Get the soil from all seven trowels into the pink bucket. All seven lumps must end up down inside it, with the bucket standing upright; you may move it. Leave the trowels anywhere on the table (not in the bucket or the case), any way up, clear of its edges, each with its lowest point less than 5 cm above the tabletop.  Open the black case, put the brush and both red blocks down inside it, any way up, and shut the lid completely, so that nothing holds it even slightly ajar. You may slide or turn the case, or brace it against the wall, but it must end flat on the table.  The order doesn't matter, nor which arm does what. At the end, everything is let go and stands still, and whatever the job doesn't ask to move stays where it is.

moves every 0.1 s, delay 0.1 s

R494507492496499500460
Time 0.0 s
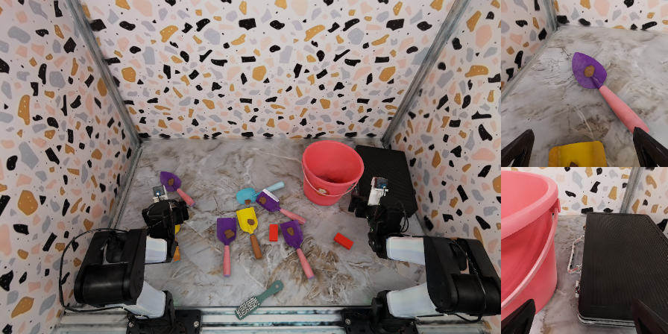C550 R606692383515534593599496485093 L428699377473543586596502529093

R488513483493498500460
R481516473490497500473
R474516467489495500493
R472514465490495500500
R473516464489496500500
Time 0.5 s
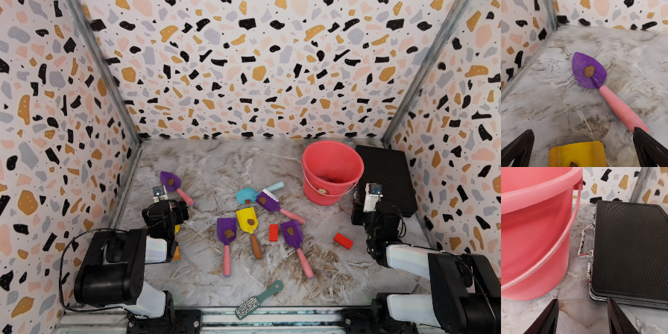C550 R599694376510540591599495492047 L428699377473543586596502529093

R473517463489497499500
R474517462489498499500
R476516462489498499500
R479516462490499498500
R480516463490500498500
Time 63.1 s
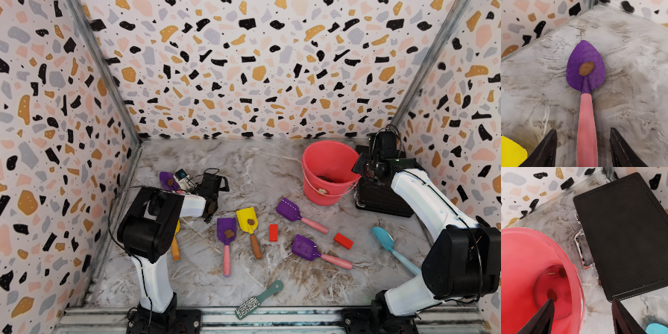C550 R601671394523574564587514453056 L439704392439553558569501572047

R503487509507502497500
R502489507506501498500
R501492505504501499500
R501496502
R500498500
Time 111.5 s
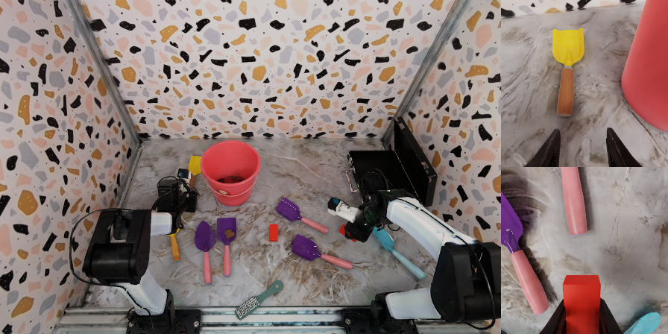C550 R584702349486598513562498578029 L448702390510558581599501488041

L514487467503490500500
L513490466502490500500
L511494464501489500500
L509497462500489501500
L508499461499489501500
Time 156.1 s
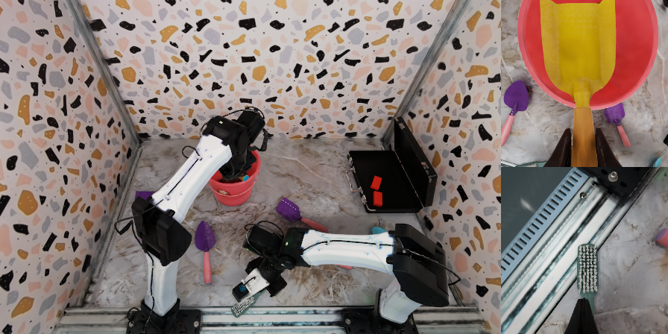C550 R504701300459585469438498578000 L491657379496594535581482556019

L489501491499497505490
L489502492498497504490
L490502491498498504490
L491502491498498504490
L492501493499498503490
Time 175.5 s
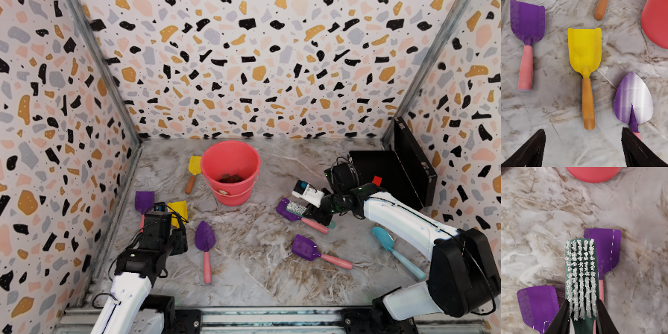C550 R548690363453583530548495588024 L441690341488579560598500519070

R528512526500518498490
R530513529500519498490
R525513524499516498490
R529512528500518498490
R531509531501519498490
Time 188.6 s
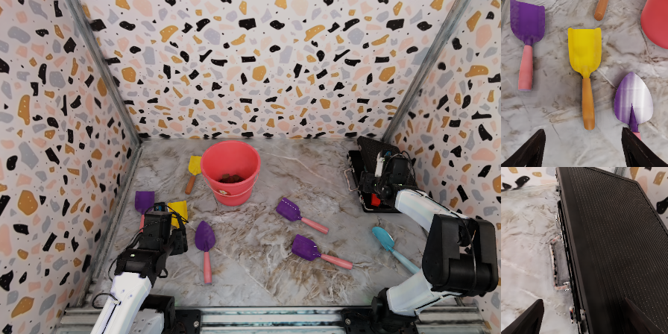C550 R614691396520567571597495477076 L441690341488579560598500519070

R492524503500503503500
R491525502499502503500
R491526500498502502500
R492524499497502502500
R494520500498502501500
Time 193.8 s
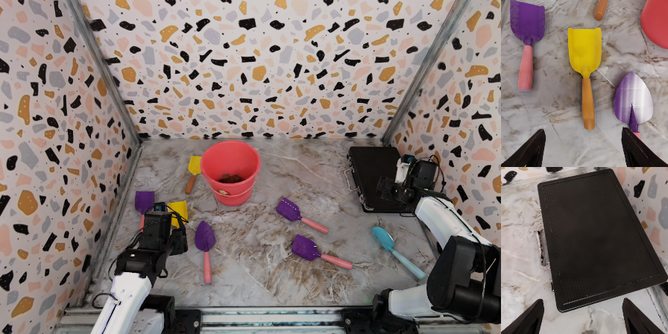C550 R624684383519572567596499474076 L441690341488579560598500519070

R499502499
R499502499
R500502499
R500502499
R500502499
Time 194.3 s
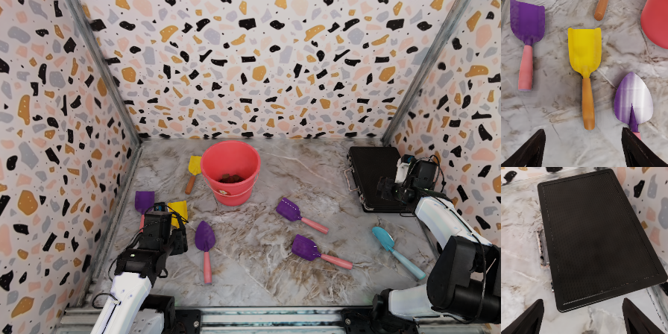C550 R624684383519572567596499474076 L441690341488579560598500519070

R500502499
R500502499
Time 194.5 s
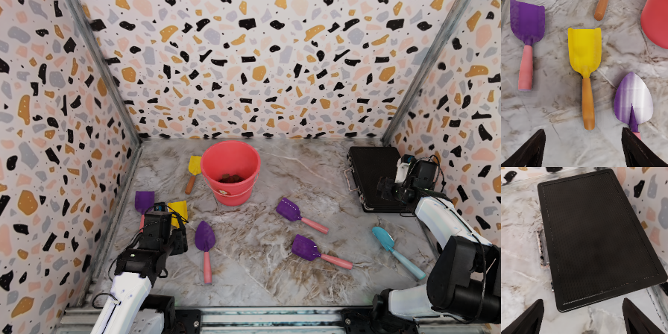C550 R624684383519572567596499474076 L441690341488579560598500519070

done
